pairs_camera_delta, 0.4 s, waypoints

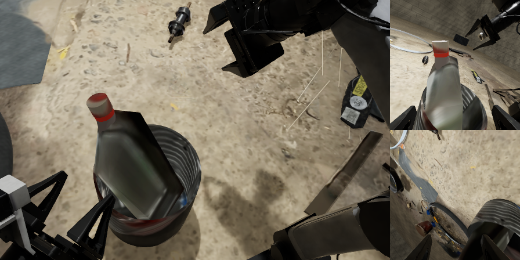R 40 -131 556, -52 10 85, 47 87 18, 62. L -156 85 480, 49 -74 47, 85 26 -47, 94. Camera 717, 14 -51 -85

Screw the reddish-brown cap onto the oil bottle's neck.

done
